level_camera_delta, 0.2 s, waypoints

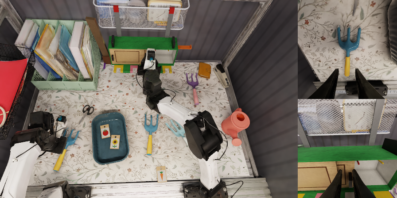R 34 637 560, -1 -6 100, 100 3 2, 23. L -357 806 178, -8 99 12, 98 10 -17, 41. Camera 908, 5 89 46, 100 -5 0

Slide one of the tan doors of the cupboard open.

R485524501495499497499 L495516471481502501499
